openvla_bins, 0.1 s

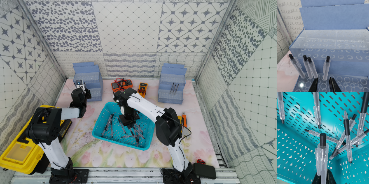R -54 207 817, -3 80 59, 90 -24 38, 8. L -389 -26 976, -25 -58 77, 97 -14 21, 18. Camera 888, 1 -63 -78

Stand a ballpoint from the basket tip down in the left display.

129 123 124 135 128 131 0 129 128 127 126 128 135 49
